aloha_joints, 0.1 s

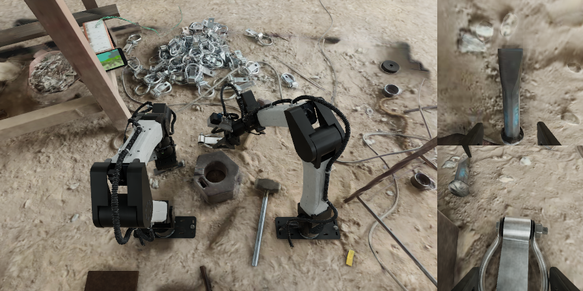R joints 27 114 65 -14 -50 -55, 315 73 48, -8 81 -58, 100 9 -1, 66. L joints 0 75 48 -61 0 -105, 205 231 64, 4 1 -100, 97 26 4, 50. Camera -179 47 816, 52 1 -86, 1 -100 -1
[-0.002, 1.306, 0.830, -1.060, -0.005, -1.832, 0.53, 0.466, 1.984, 1.140, -0.252, -0.866, -0.959, 0.70]

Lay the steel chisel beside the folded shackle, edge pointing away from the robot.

[-0.022, 1.330, 0.807, -1.022, -0.007, -1.847, 0.54, 0.465, 2.002, 1.115, -0.216, -0.867, -0.970, 0.27]
